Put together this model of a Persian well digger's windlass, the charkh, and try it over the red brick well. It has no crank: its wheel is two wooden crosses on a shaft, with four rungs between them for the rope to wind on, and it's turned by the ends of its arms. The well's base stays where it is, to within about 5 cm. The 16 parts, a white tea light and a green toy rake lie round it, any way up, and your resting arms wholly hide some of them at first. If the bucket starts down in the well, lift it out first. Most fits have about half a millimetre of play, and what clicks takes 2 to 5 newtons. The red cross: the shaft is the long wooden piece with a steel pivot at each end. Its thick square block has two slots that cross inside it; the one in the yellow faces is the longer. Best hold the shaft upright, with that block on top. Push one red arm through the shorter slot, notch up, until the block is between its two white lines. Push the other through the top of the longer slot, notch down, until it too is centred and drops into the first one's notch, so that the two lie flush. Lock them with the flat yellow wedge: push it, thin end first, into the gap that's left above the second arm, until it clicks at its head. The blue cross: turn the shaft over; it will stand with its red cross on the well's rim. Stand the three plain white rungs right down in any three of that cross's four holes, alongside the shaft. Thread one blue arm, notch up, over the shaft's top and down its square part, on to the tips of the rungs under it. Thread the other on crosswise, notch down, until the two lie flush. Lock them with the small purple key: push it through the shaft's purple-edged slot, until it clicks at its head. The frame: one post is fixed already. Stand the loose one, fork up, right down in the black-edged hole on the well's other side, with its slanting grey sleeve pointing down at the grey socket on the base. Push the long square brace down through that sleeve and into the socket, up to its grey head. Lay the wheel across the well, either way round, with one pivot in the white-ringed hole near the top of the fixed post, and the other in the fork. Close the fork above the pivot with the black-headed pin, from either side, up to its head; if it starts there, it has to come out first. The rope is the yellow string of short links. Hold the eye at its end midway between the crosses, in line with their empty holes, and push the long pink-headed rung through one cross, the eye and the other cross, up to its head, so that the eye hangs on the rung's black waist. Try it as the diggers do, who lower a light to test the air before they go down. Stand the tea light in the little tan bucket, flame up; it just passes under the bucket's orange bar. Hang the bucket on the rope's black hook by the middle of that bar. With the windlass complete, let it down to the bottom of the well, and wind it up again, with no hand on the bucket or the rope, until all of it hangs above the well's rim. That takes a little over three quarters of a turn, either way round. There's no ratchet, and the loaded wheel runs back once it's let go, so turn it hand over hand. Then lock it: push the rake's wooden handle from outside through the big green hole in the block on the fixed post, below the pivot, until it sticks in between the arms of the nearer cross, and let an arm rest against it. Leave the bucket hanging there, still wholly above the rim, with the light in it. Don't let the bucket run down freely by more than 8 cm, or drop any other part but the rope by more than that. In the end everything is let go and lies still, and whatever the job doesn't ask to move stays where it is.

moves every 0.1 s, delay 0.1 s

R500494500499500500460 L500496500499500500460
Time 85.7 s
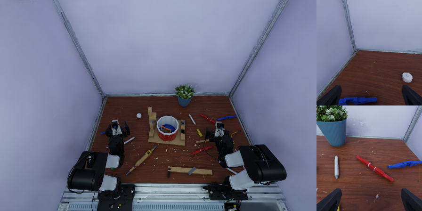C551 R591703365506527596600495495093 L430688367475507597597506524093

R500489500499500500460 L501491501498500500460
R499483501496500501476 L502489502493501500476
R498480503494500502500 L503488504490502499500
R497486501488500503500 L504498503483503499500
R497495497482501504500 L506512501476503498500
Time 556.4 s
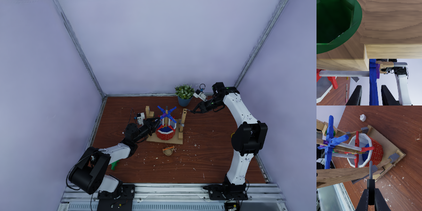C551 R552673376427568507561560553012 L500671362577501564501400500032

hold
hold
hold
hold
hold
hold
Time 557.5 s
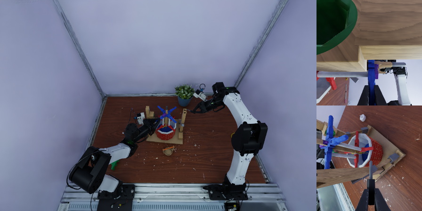C551 R552673376427568507561560553012 L500670362577500564500400499010

L500501499500500500491
L500492499
L500484500499500501491
L500472499
L500462500
L500455500
L500451500502500499491
L500448499504500498491
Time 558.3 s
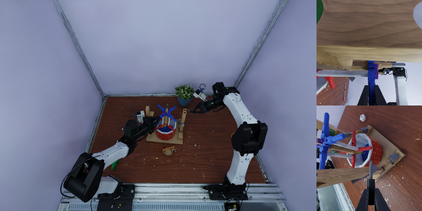C551 R552673376427568507561560553012 L500665362577506564503400505010

L500448498506500498491
L499457498507500497491
L499466498507500497491
L499472497507500497491
L499471497507500497491
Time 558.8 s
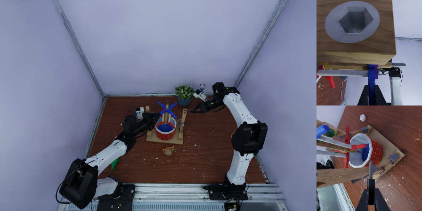C551 R552673376427568507561560553012 L500659362577508563504400507010

L499469498508500497491
L499467498509500496491
L499468498509500496491
L499475498507500497491
L499486499505500498491
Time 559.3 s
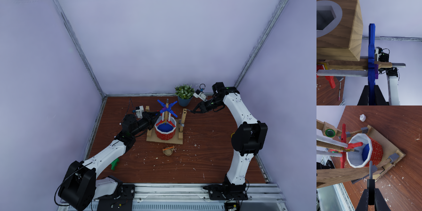C551 R552673376427568507561560553012 L500654362577504564502400504010

L500494500
hold
hold
hold
L500502501
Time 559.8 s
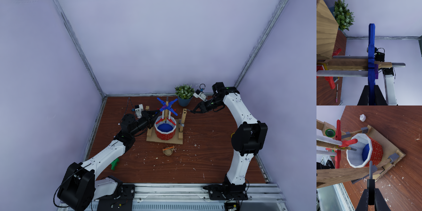C551 R552673376427568507561560553012 L500651362577501564501400500010

L500503501
L500503501
L501503500
L500504500
L500504500
L500504501
L500498501
L499492501500499501491
L499483501502498501491
L498475500503498501491
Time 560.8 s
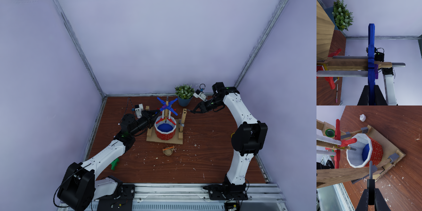C551 R552673376427568507561560553012 L500650362577500564501400499010

L496465500505495501491
L494458499507493502491
L491449498510490504491
L488445498512487507491
L485449497512484509491
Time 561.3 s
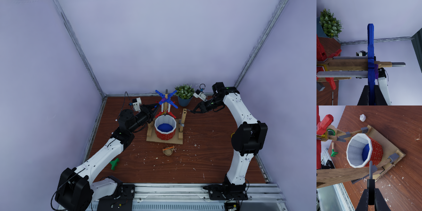C551 R552673376427568507561560553012 L499635363573495569503401489010

L483456498511482511491
L481471500508480514491
L478481504506477517491
L481485502505479516491
L485484499505482514491
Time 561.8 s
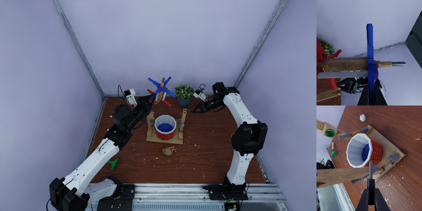C551 R552673376427568507561560553012 L494618362558490581518405475010

L488485498506484515491
L488486498506483517491
L489491500506482520491
L491496502505481522491
L497505505504481524491
